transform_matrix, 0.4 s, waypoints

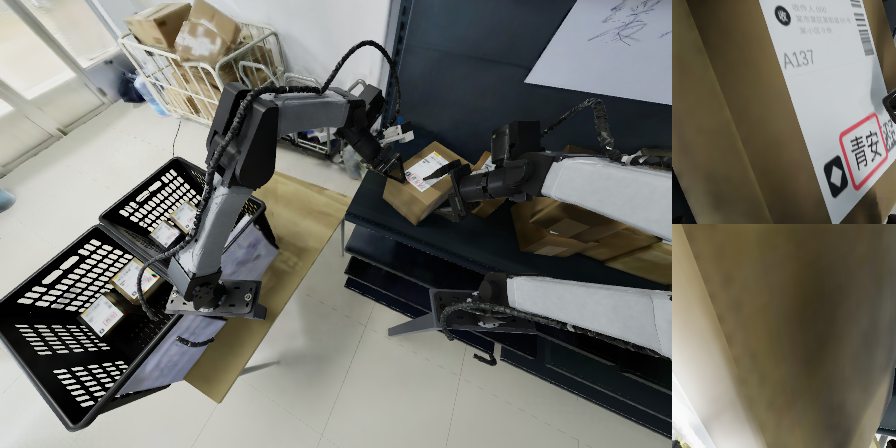R 262 -220 93, 39 50 -77, -69 -41 -60, 87. L 324 -128 88, -31 -72 -62, -74 -23 63, 89. Camera -84 -4 552, 48 5 -88, 5 -100 -3
right matrix: 0.617 -0.686 0.386 0.262 -0.764 -0.406 0.501 -0.220 -0.187 -0.604 -0.774 0.093; gripper: 0.087
left matrix: 0.595 -0.740 -0.315 0.324 -0.661 -0.227 -0.716 -0.128 0.458 0.634 -0.624 0.088; gripper: 0.089

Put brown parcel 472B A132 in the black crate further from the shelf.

right matrix: 0.605 -0.694 0.391 0.262 -0.773 -0.394 0.496 -0.220 -0.190 -0.602 -0.775 0.093
left matrix: 0.592 -0.744 -0.311 0.325 -0.658 -0.223 -0.720 -0.127 0.466 0.631 -0.621 0.092; gripper: 0.088
